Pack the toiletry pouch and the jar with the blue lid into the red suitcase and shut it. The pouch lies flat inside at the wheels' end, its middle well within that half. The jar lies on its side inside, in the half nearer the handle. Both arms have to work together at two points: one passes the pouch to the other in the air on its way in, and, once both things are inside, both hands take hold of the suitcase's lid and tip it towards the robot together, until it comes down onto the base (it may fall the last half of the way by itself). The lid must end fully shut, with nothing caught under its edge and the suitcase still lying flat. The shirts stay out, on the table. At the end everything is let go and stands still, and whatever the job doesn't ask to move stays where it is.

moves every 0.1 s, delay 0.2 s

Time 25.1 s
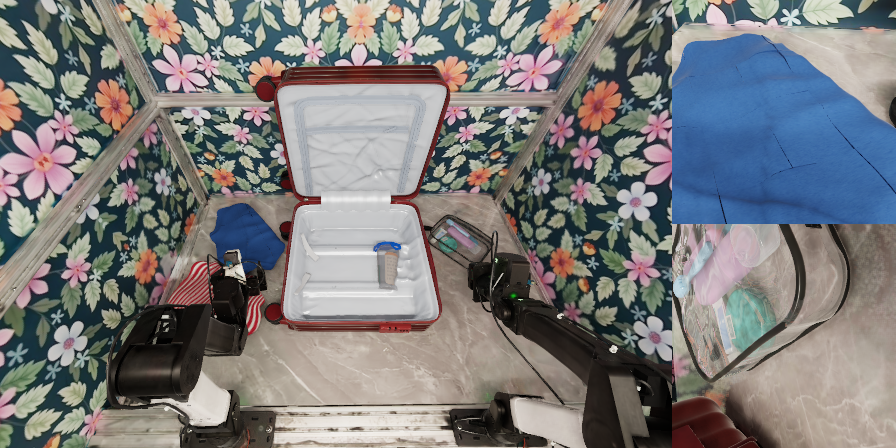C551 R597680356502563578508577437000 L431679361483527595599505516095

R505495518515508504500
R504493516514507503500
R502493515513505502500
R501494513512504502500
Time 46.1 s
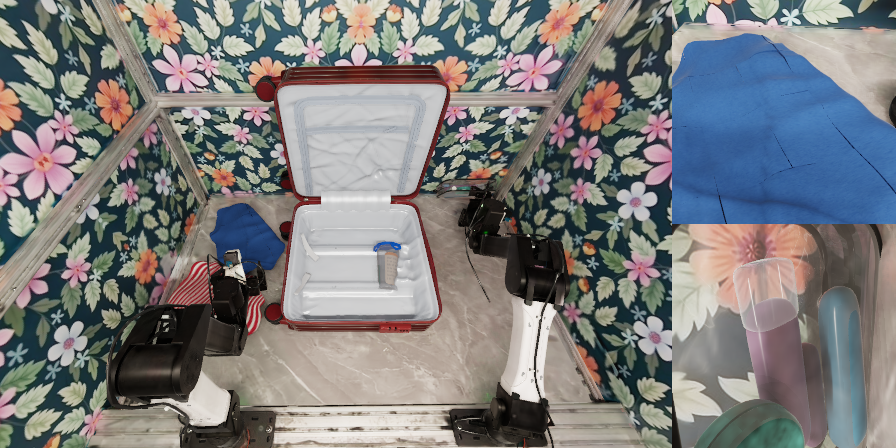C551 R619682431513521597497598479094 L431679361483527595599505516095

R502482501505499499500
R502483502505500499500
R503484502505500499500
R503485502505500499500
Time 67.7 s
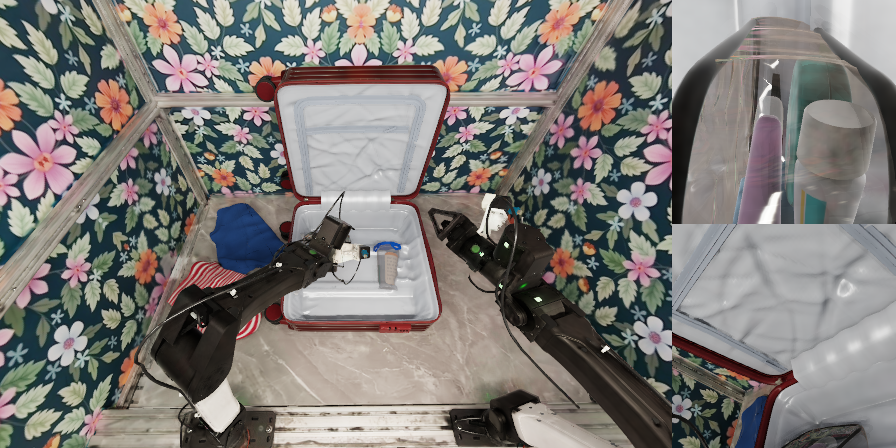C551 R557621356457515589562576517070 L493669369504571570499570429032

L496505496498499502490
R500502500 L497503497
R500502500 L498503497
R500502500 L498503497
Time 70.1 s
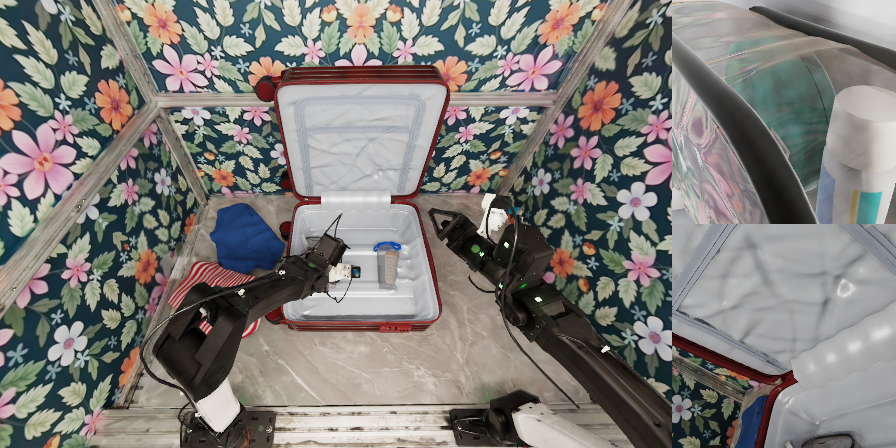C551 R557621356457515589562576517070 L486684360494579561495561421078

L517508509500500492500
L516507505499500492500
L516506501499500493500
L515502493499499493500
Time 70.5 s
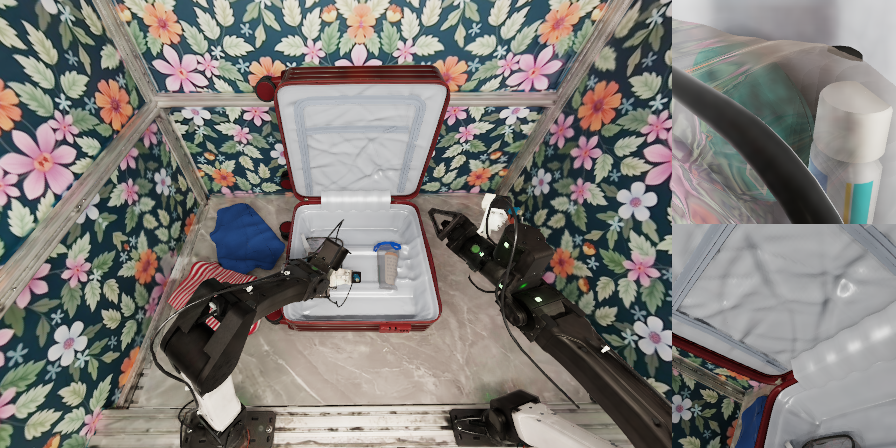C551 R557621356457515589562576517070 L487689358495582557496557418079

L513501485498499494500
L513488479499500495500
L513470479502500494500
L511452486506499493476
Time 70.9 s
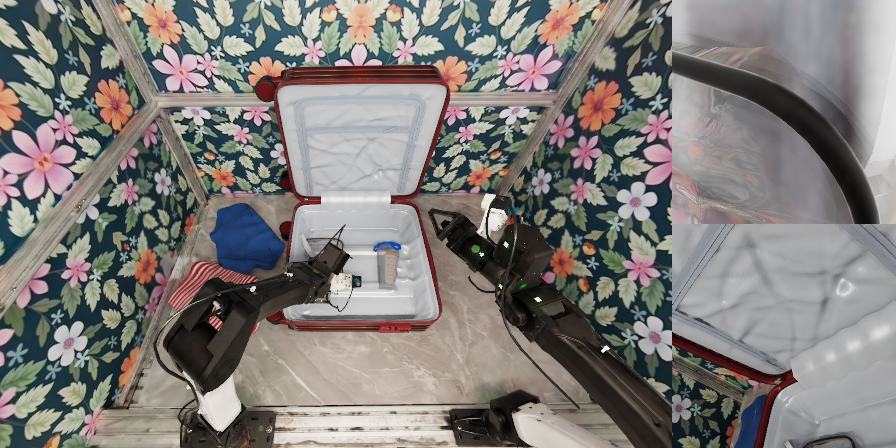C551 R557621356457516589562576517070 L487693354495584553497553415079

L508446491509498493476
L504450495509497494487
L502451503510494492500
L501448511513491488500
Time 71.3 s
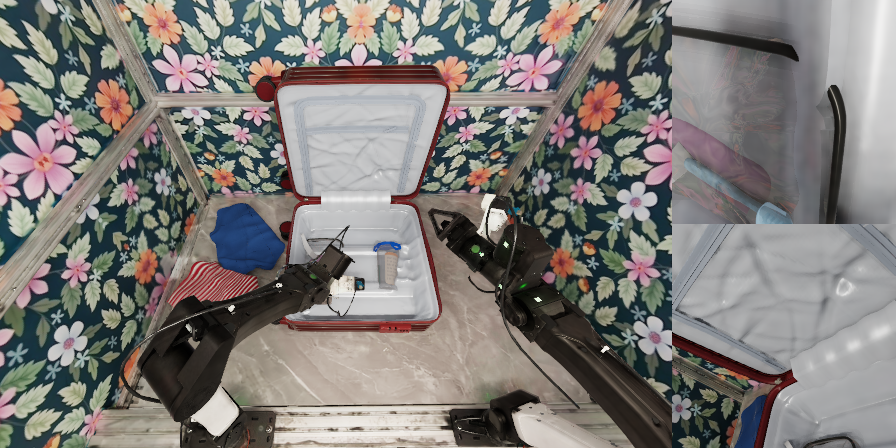C551 R557621356457516589562576517070 L489681349498583556498556417056

L503453515512491487500
L503449520515489485500
L501446523516488483500
L501451522515489484500
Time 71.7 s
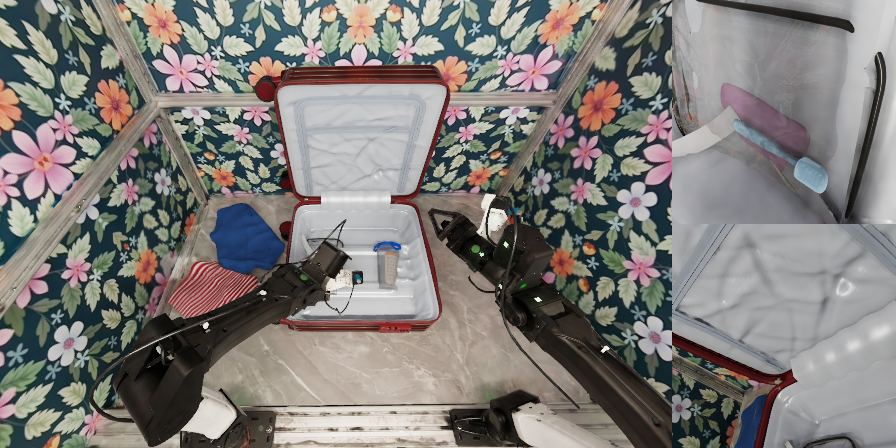C551 R557621356457516589562576517070 L487671348499578562506562422056

L501445525517488482500
L502441527518488481500
L504445526517489482500
L502440527519488481500
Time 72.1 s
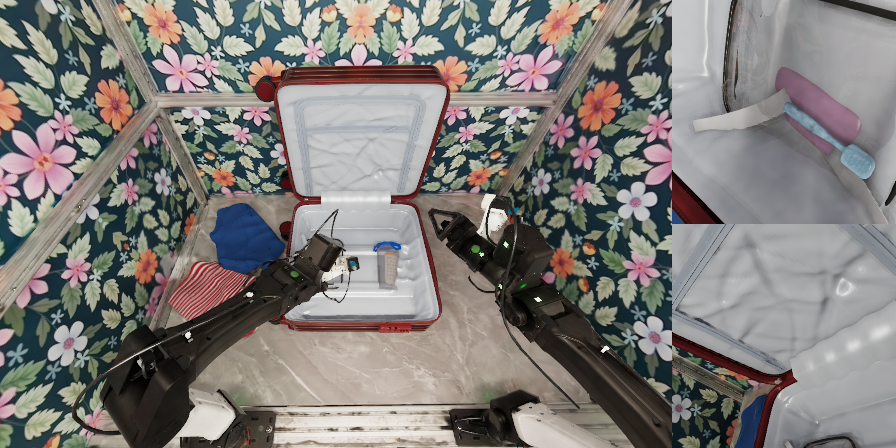C551 R557621356457516589562576517070 L484663351499573568520567428056

L502436527521488479500
L502441525519489481500
R502492511501502494485 L500435527521488479500
R504483521503504488485 L499429530522487477500
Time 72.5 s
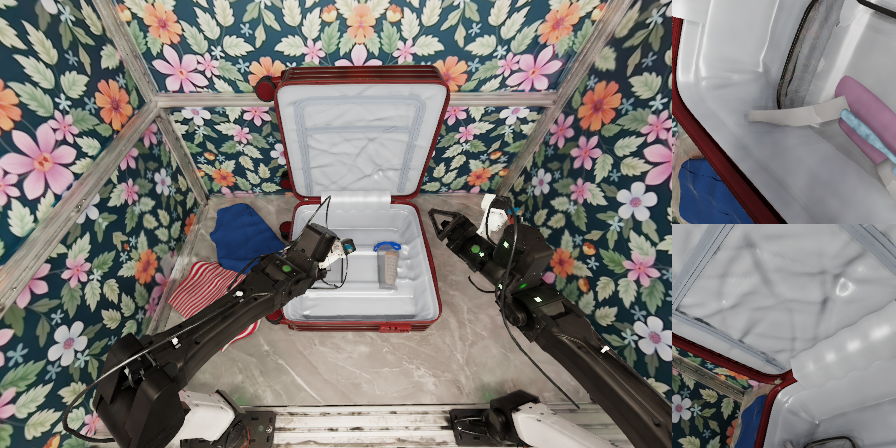C551 R557621356457516589562576517070 L482654356499566575534571438056

R506473530505505483492 L497425534522487473500
R509465534507507480500 L495421537522488470500
R512465533508507478500 L495422539520490468500
R515469534507508477500 L497425539519492467500
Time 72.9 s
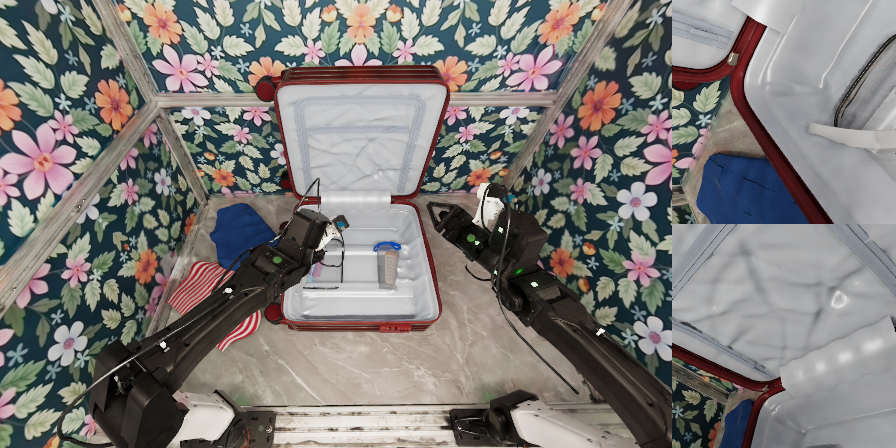C551 R556618362460518590569570517056 L479642363497557582551571452056

R516472534506509476500 L500428539518494466500
R515473534505509476500 L502435539517495467500
R515472533505509476500 L501438539516496467500
R516472533505509476500 L501436539516496467500
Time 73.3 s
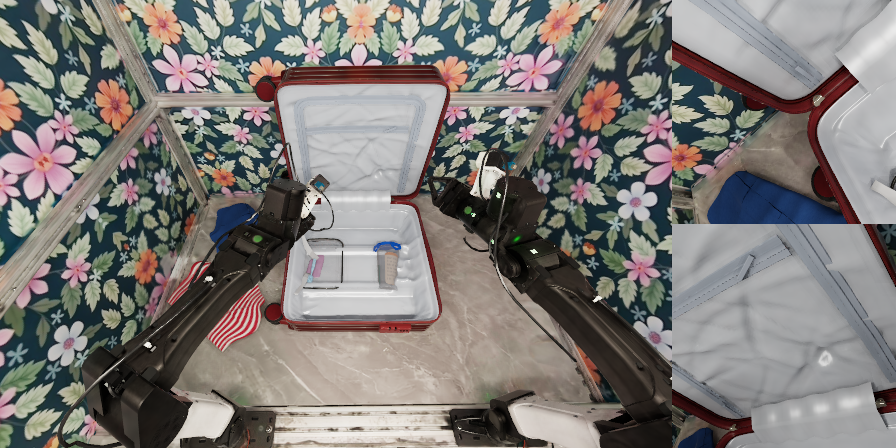C551 R558608373468519593583554518056 L473624373499546589574561470056

R516472533505509476500 L500432538517497467500
R517473533505509476500 L500430537518497467500
R517473533505509477500 L499432536517497468500
R517473532505509477500 L498433536517496468500
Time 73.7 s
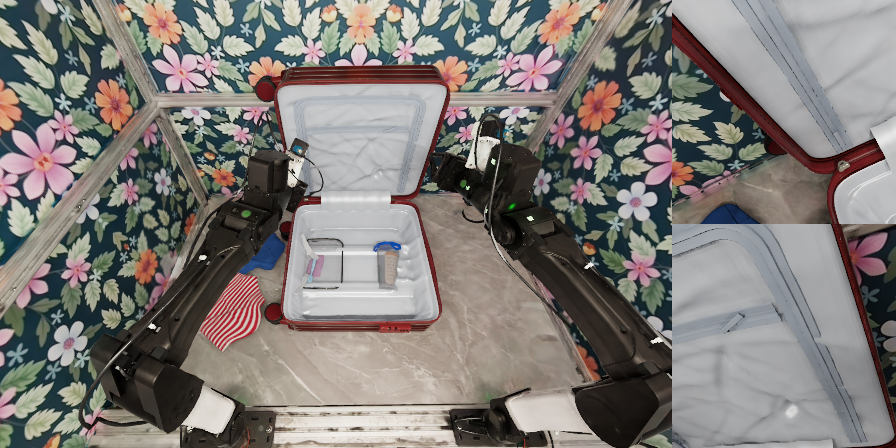C551 R560599383478519596593534515056 L470612383502538593589541482056

R517473532505509477500 L497434535517496468500
R517473532504509476500 L496437533516496469500
R515482522502507482500 L500453523512499477500
R513492511501505488500 L503468512509501485500
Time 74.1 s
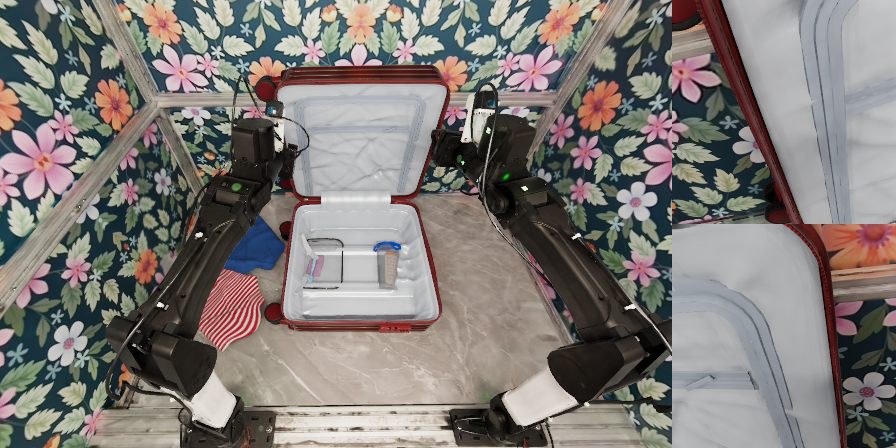C551 R562590394487516598598514511056 L466596394502526597598517494056

R510501502499504493500 L506481504506503491500
R509500501499503496500 L507483503506503494500
R508499501500503498500 L507481503507503495500
R507498501500503498500 L507481504507503496500
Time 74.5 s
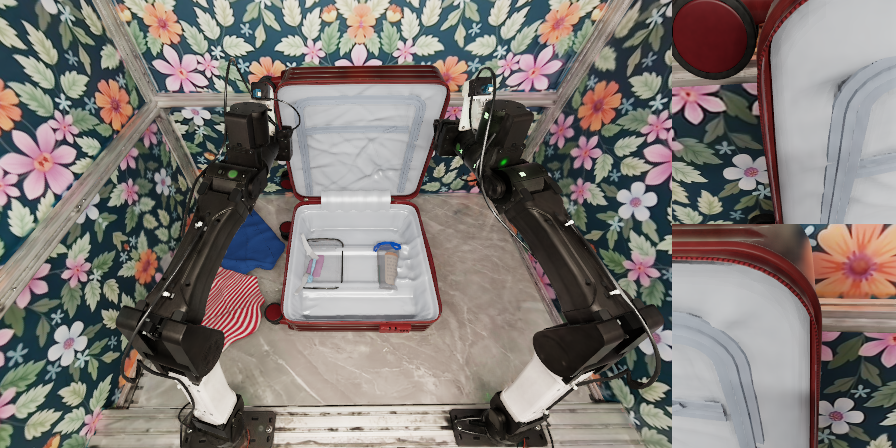C551 R563587398491515598600502509056 L464591398502522598600504497056

R506497501 L506481504507503497500
R504497501 L504483503506502498500
R502496501 L502487502505501499500
R501497501 L501492501503500499500
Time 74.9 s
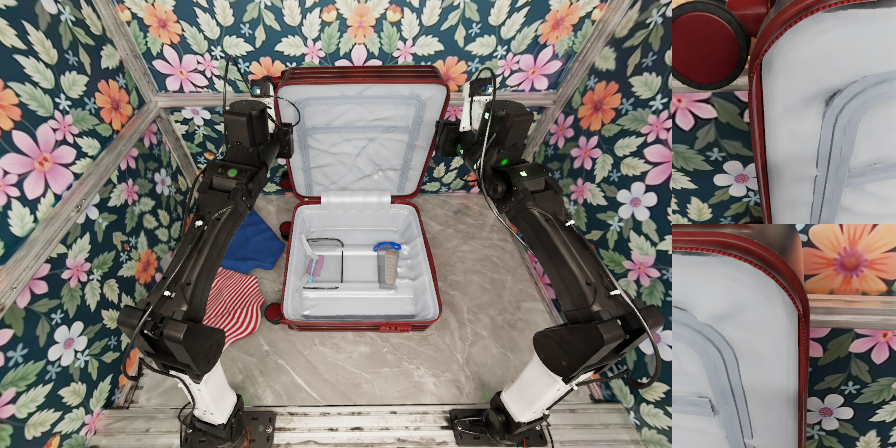C551 R565588398494516598600500506056 L466589398504520598600502496056

L500497501
hold
R499502501
hold
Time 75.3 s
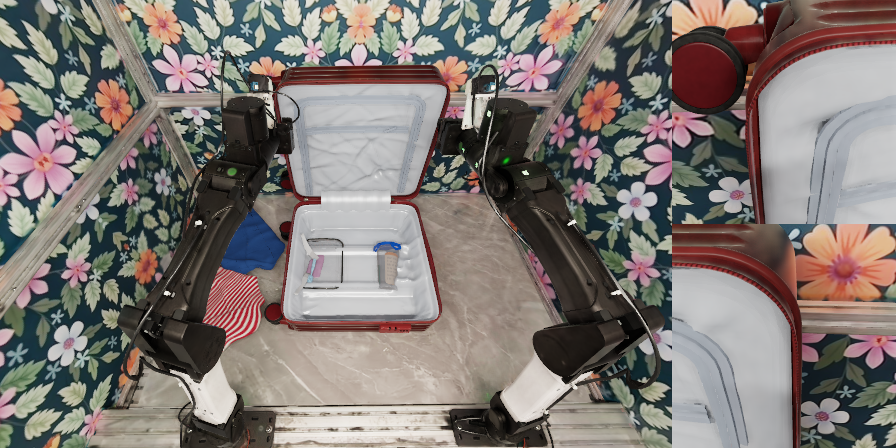C551 R565586398494515599600500506056 L466586399505516599600500495056

hold
hold
R499502513 L499503512
R498503523 L498504523
R498505527 L497506527
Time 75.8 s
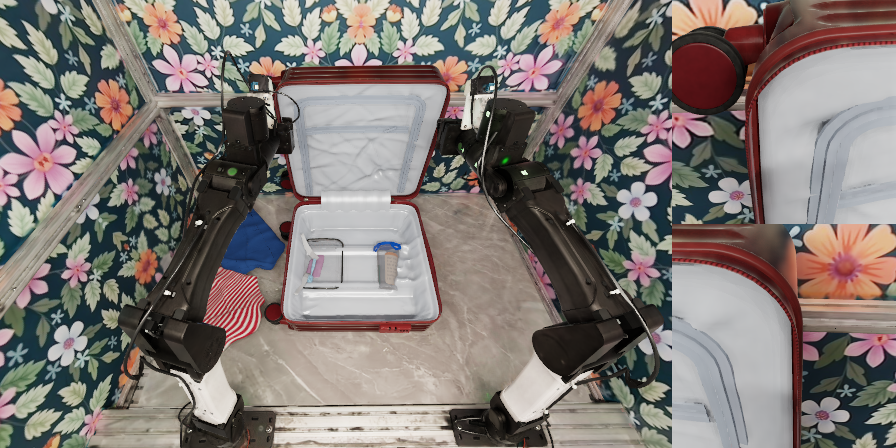C551 R565587399494515599600500506056 L466586399505516599600500495056

R497508524 L496511525
R497506518 L497511518497501501500
R497500514 L498507513497501501500
R497499510 L499507510497501501500
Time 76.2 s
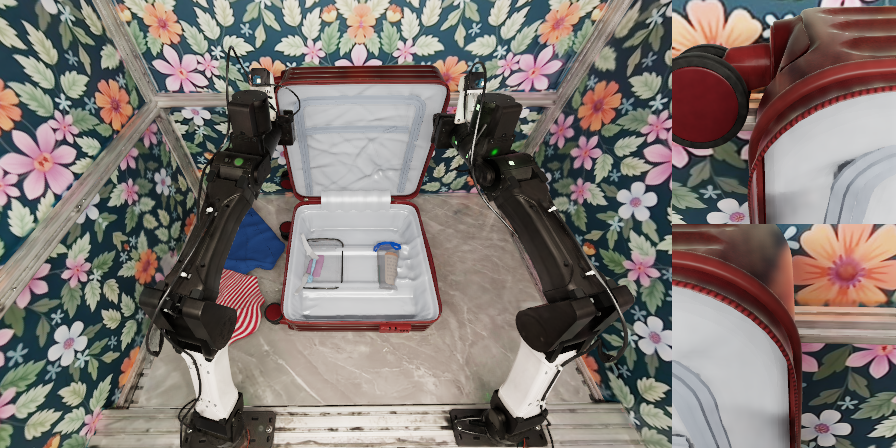C551 R565589407496516599600500504056 L466586408504514599600500496056

R497500508 L499508508497501502500
R497502508 L499511508496501502500
R497503507 L499511507496500502500
R497503508 L499511507496500502500
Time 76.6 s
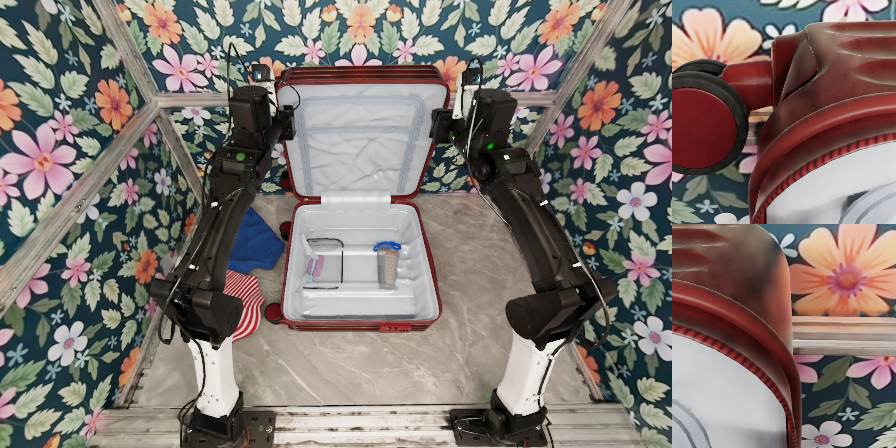C551 R565588411496515599600500503056 L465586412505512599600499495056

R496504508 L499511507496500502500
R496502506 L499510505496500502500
R496503503 L499510503496500502500
R497502501 L498510501495500502500
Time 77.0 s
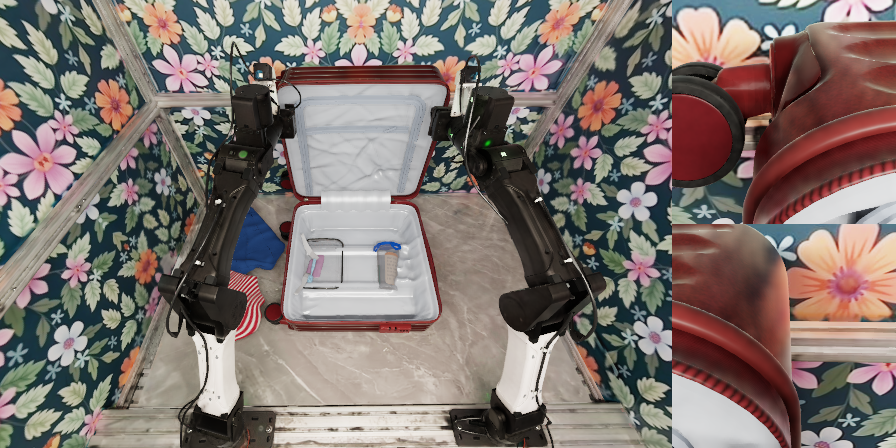C551 R565589414497515599600500503056 L466586414505512599600499495056

R497501500500497500460 L498509500496500502460
R497500500500498500460 L498509500496500502460
R497501500500498500464 L498511499496500502463
R497501500500499500483 L498510500496500502483
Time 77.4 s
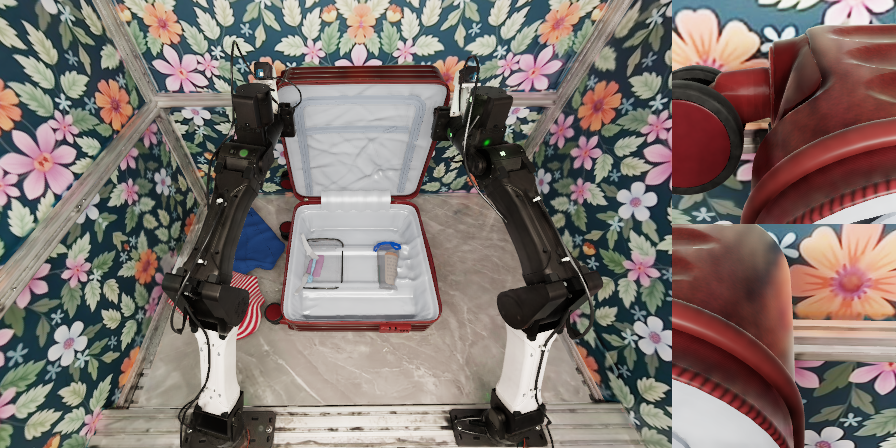C551 R565589414496515599600500504027 L466586415505512599600499496028

R500501501500500501492 L498509500497500501491
R500501501500500501493 L499508500497501499492
R500501501500500501493 L499508500497501499492
L499508500497501499493
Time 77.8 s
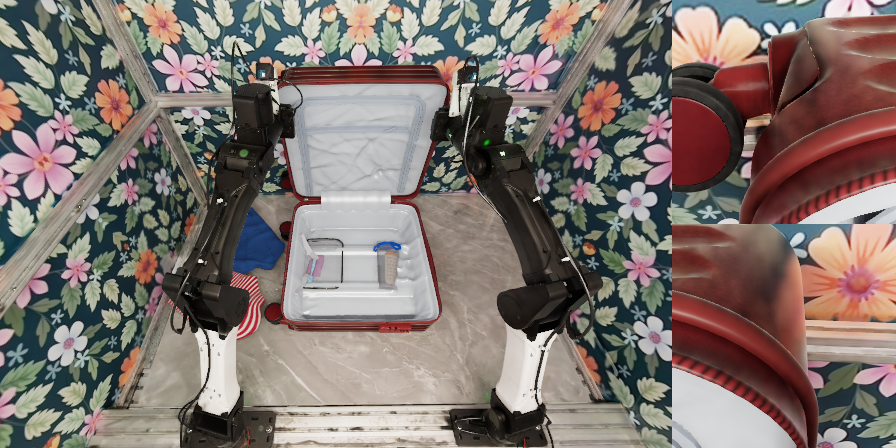C551 R564589414495515599600499506008 L466587415504513599600502496009

L499508500497501499493
L499508500497501499493
L499508500497501499493
L499508500497501499493
L499508500497501499493
L499508500497501499493
L499508500497501499493
L499508500496501499493
R500502493501500501508 L499509492498501499508
R500502485503500501500 L499509484500501499500
R500504474505499501500 L499511474502501498500
R500505468506499501500 L499512467503501499500
R500508461507499501500 L499515461504500499508
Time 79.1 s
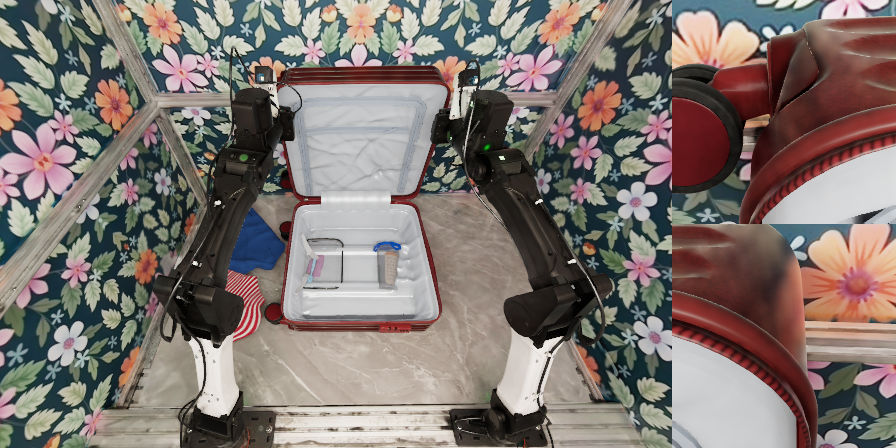C551 R564589412494512599600500506008 L466587413505509599600502494009

R500510457508500501508 L499517457505500498500
R500508468505500500500 L499515470
R500510469505500500500 L499516471503499498500
R500512467506500500500 L498518469505498498508
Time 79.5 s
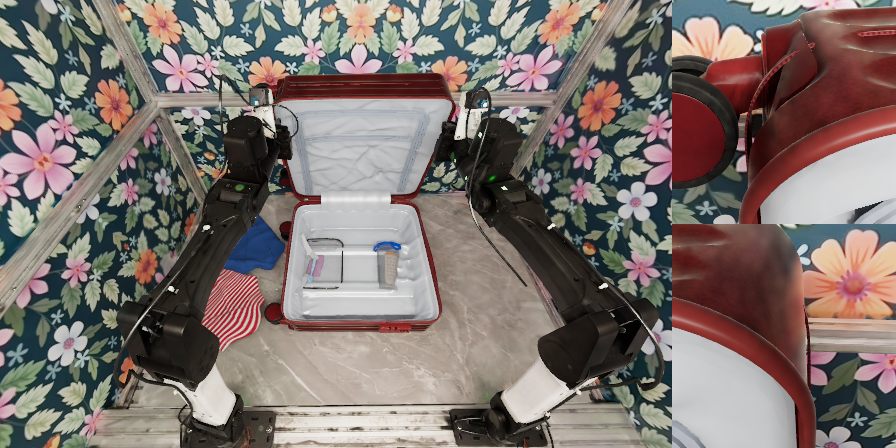C551 R564591400492502600600501508009 L466589400508500600600502492011

R500513466506500500500 L499518469504498499500
R500515465506501500500 L499520468505498499500
R500517464507501500500 L499522468506498498500
R501518464506501500500 L499522469506498498500
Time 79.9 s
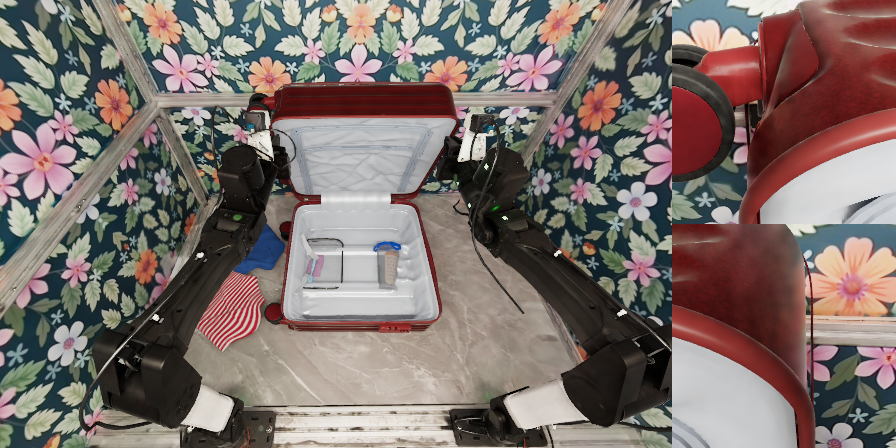C551 R564594391490492599600501510010 L466592390510492599599502490012

R501520464506501500500 L499524468506498498500
R500523464507501501508 L499526468507498498500
R501522466506501501500 L499525471506498497500
R502524466506501501500 L499527471506499497500
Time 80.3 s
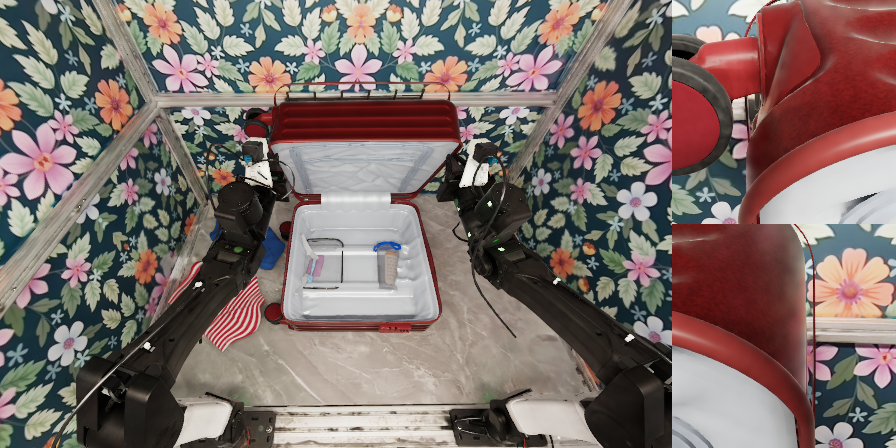C551 R564599380489482598599500511010 L466597379511483598599503489012

R502526466506501501500 L499528472507499497500
R502524470504502501500 L499526476505499497500
R503525472504502501500 L498527477505498496508
R503525474503502501500 L499526480504498496500
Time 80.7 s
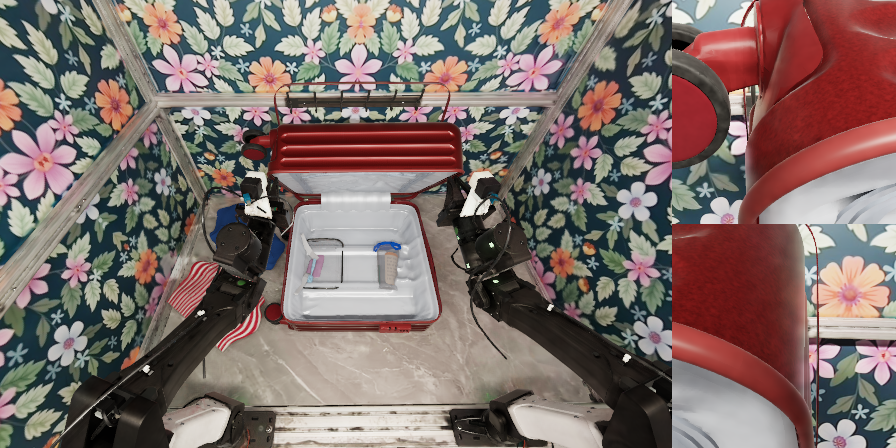C551 R564606369488472595599500513011 L466604368512473596599504488012

R503523476502502501500 L498524482503498496500
R503521479501502501500 L498522486502498497500
R503519482501502501500 L498519489501498497500
R502518484501502501500 L498518490500498497500
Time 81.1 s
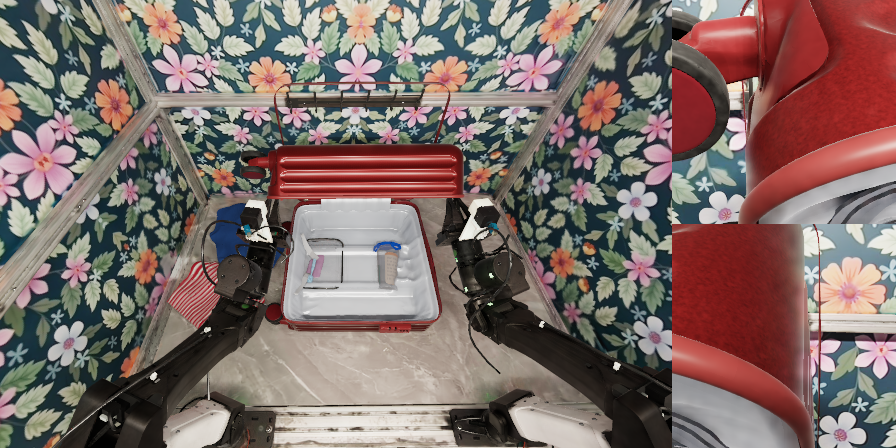C551 R564612362487467593599499513011 L466611360513467593599504488013

R503516486 L498516492500498497500
R503511490 L498511496499498497500
R503510492500502502500 L498509497500498497500
R503509492500502502500 L498509497500498497500
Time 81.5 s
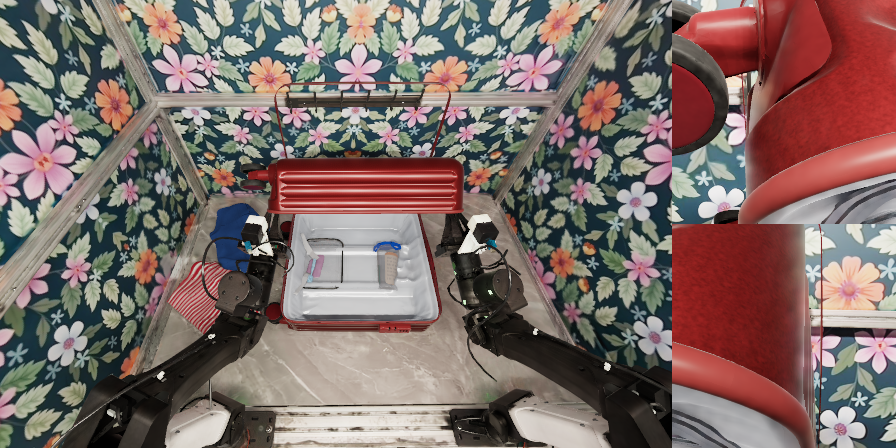C551 R564617358487464592599498513011 L466616356513464592599504487013

R503510491500502502500 L498510496500498497500
R503510492500502502500 L498510497500498496500
R503510492500502503500 L498510497500498496500
R503508493500502503500 L498507498500498496500
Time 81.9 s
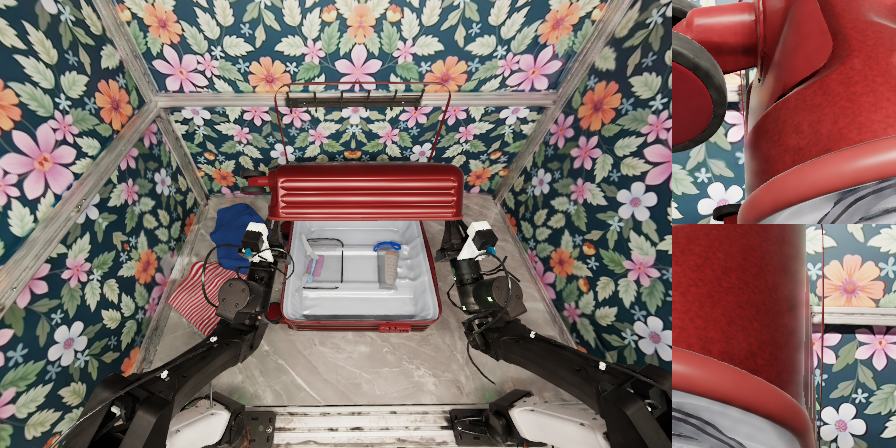C551 R564619356486463592599498514011 L466618354514463592599504487013

R503506495500502503500 L498505500499498496500
R503504496499502502500 L498503501499498496500
R503503497499502502500 L498503502499498496500
R503503497499502502500 L498503502499498496500
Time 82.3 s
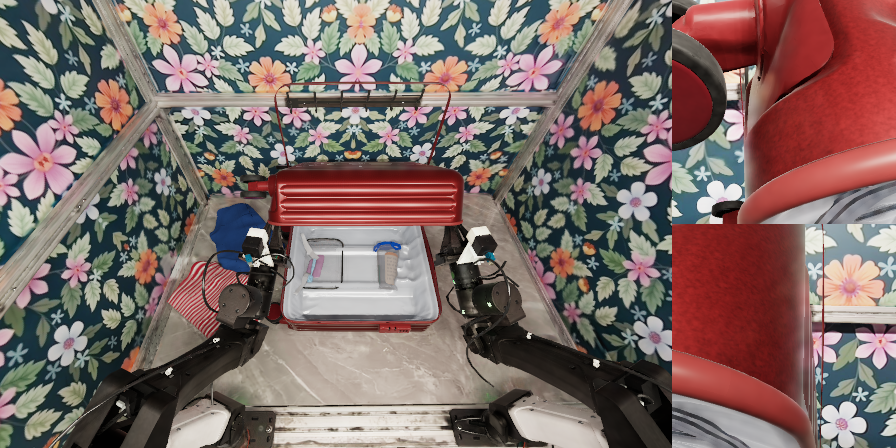C551 R564620355486462592599498514011 L466620353514462592599504487013

R503503497499502502500 L498502502499498496500
R503503497499502502500 L498502502499498497500
R503503497499502502500 L498502502498498497500
R503503497499502502500 L498502502498498497500
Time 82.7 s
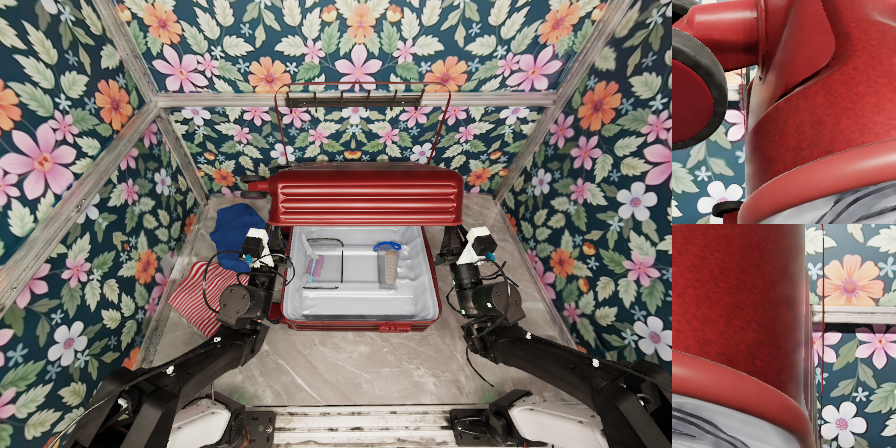C551 R564621355486462592599498514011 L466620353513462591599504487013

R503503497499502502500 L498502502498498498500
R503503497499502502500 L498502502
R502503497499502502500 L498502502
R502503497499502502500 L498502502
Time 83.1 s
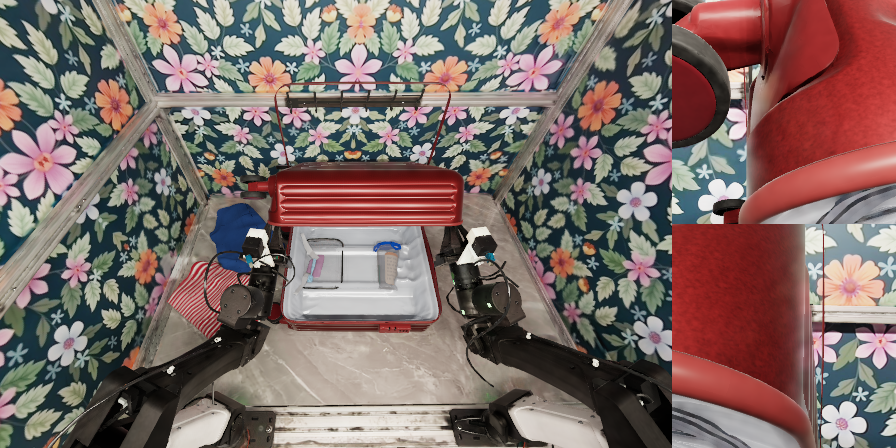C551 R564621354486462592599498514011 L466620353512462592599502488013

R503503497499502502500 L498501502
R503502497499502502523 L498502502499499500522
R503502497499502502523 L499501502499499500522
R502501498499503501514 L500498500501500501513
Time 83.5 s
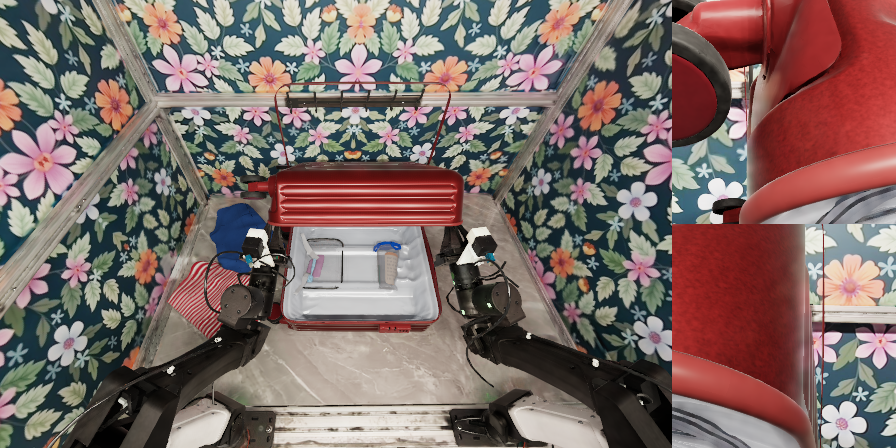C551 R564621354486462592599499514016 L466620354511463592599501488017

R501498498 L502490496505501502500
R500496498 L503487495506502502500
R500495499 L503487495506502502500
R500496493493501498500 L503488489498502502500
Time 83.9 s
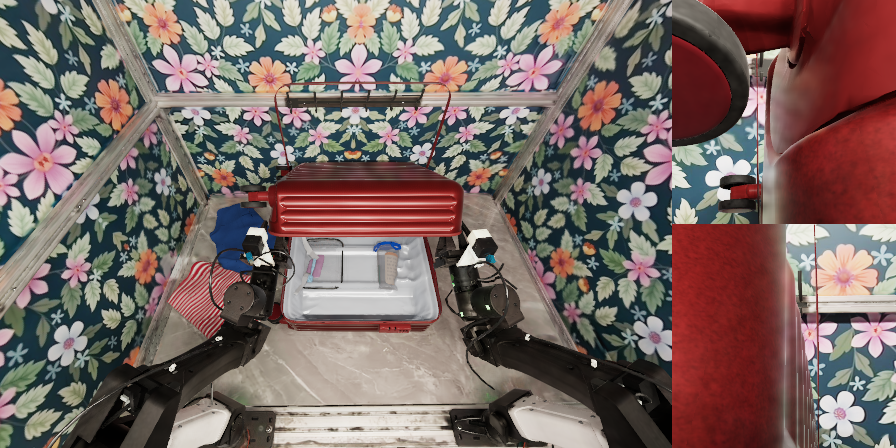C551 R565622354489464593599501513034 L465624355508468594600499491034

R500497487486500497500 L503489483490502503500
R499499483479499496500 L502491478482502503500
R500502485475500496500 L501493479478501502500
R501502485473501497500 L499494480476500501500
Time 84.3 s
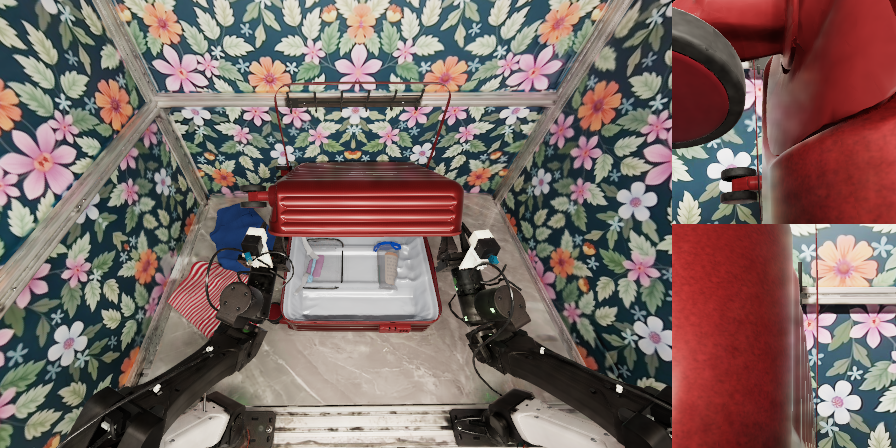C551 R565622350488471595599500513034 L465623352511474596599502489034

R502505483471501497500 L497497479474498500500
R508504475473500497500 L491497470476499500500
R513503468474499497500 L486495463478499501500
R513504470479499497500 L484497466482499501500
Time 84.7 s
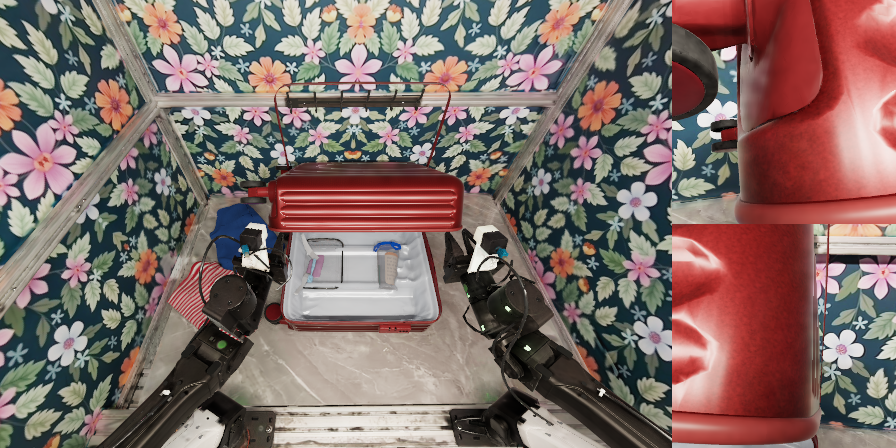C551 R564620344485494599599499515034 L466621345515497599599503485034

R522501479484500497500 L475494476487499500500
R528505489486501496500 L468496486489498501500
R531505495488500496500 L467501492489499502500
R524504498490498498500 L475503495491501501500
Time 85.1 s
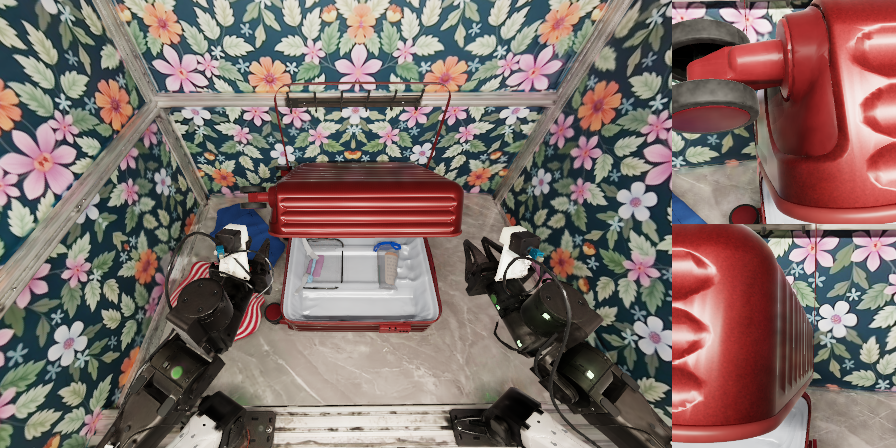C551 R571614334486506599599502514034 L460613335514507599599500486034

R515501500493496499500 L485502496494503500500
R508500501495495499500 L490501498496504500500
R505499502496495499500 L493498498497504500500
R503498502497495499500 L495495499499503501500
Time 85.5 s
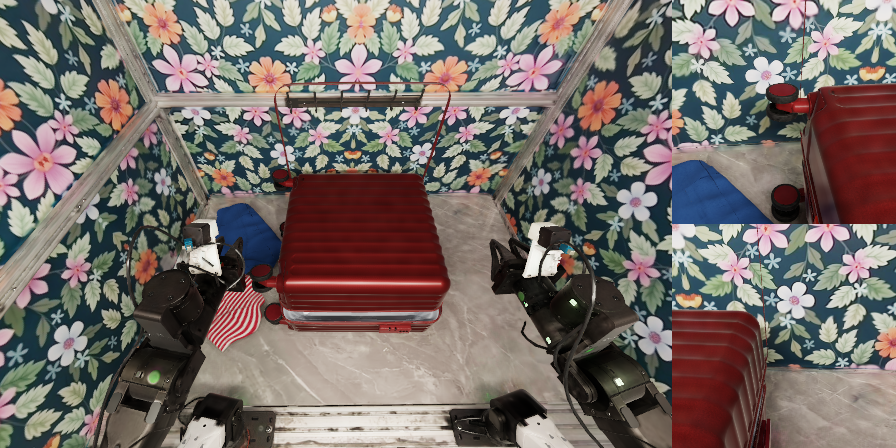C551 R582613334493512599600501507034 L448613335508514599600500492034

R502497503497496499500 L497495500499503501500
R501497503498496499500 L497497501
R502497503498497500500 L495498501499501501500
R503497503498497500500 L495497501
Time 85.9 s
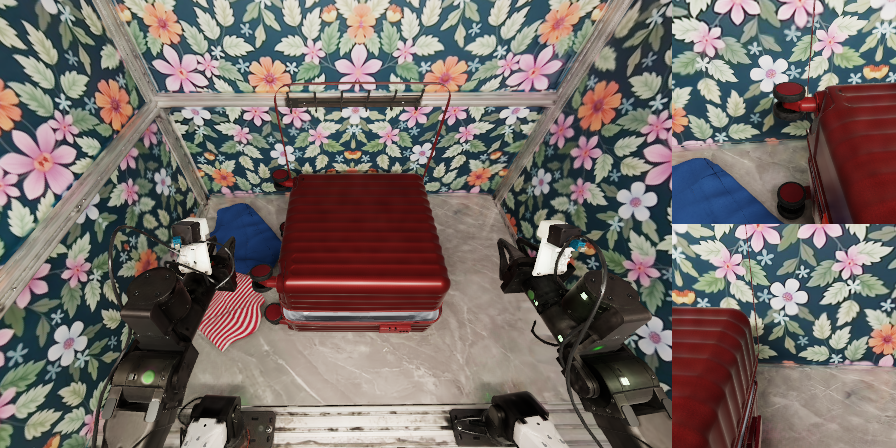C551 R586613334493514599600501507034 L445612334508515599600500492034

R504496503498498500500 L496497501
R501496503498497499500 L498497501
R498498503498497499500 L501497501
R496499502498497499500 L503497500
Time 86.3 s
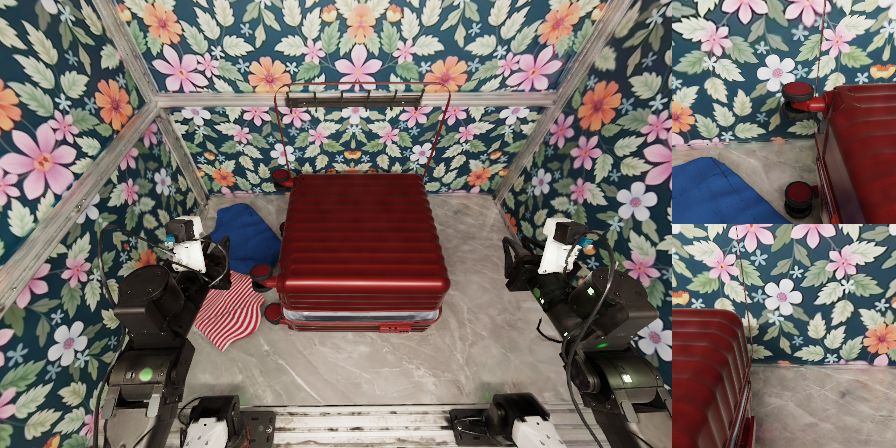C551 R588612335494514599600501506034 L442612335507515599600500493034

R497499502499497500500 L502497500
R497499502 L501498500
R497498502 L501498500
R498498502
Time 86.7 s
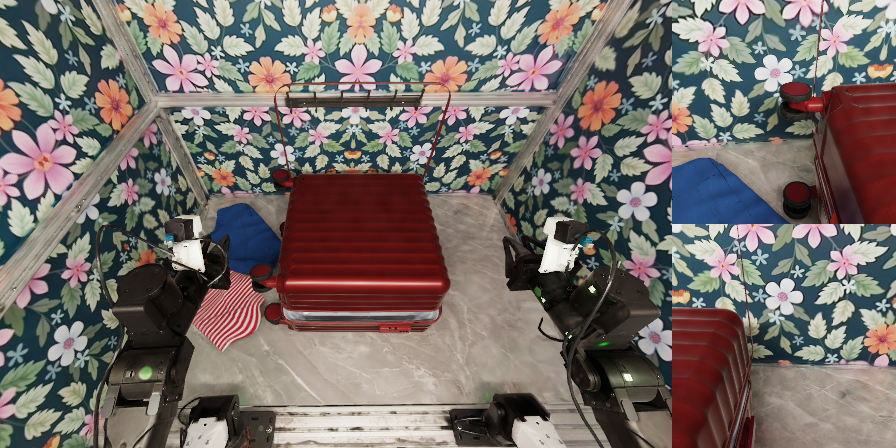C551 R588612335493515599600501507034 L442611335508515598600500491034

hold
hold
hold
hold
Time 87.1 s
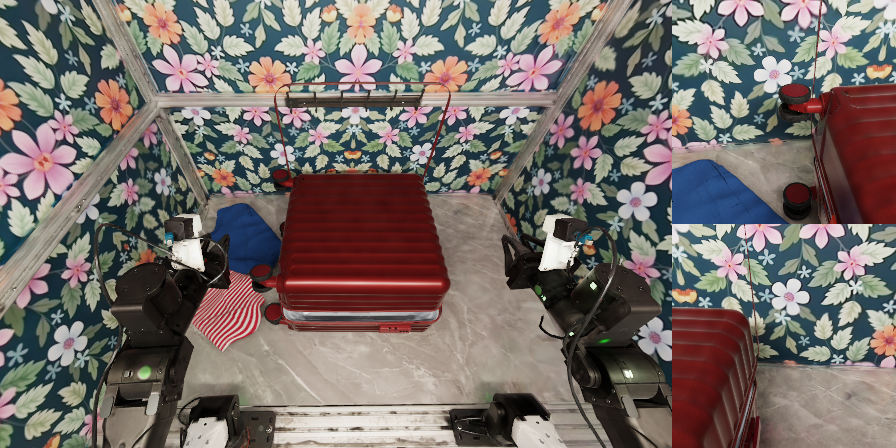C551 R587612335491515598600501509034 L443611335509515598600500491034

hold
hold
hold
hold
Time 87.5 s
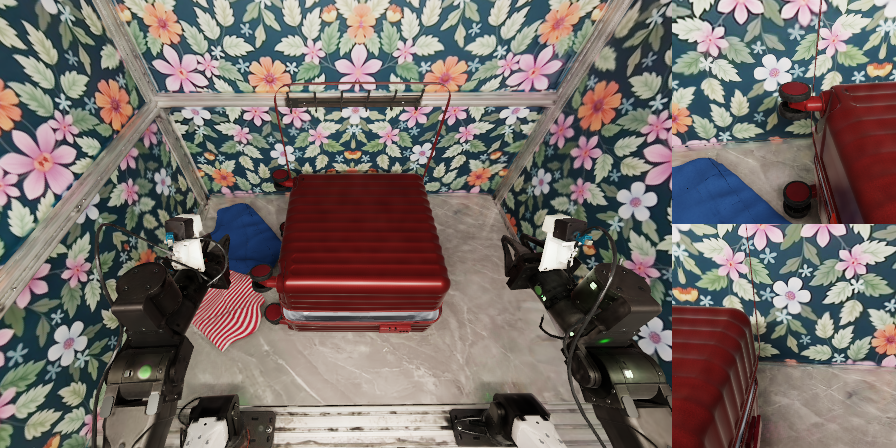C551 R587612335491515598600501509034 L443611335509516598600500491034

hold
hold
hold
hold
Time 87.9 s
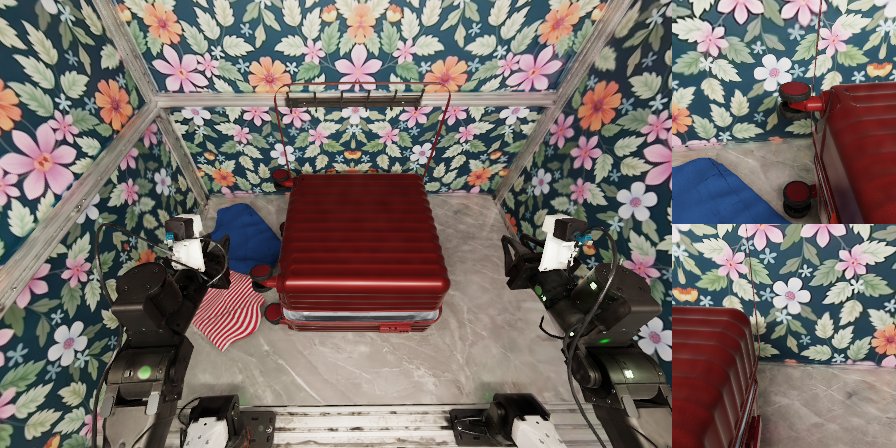C551 R587612335491515598600501509034 L443611335509516598600500491034

hold
hold
hold
hold
